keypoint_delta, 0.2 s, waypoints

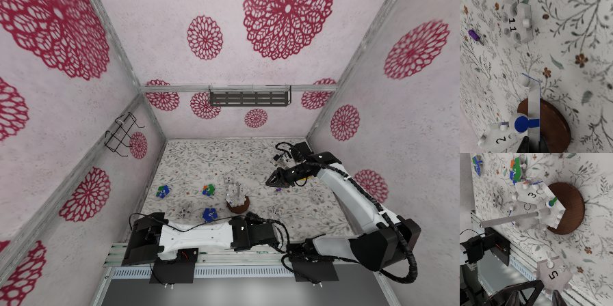R 178 571 294, -70 71 -1, 71 70 12, 27. L 106 674 168, 31 80 51, -45 60 -67, 8. Camera 799, 0 77 64, 100 0 0

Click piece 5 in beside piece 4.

R485499505508511483514510506 L487505509465505503452518497
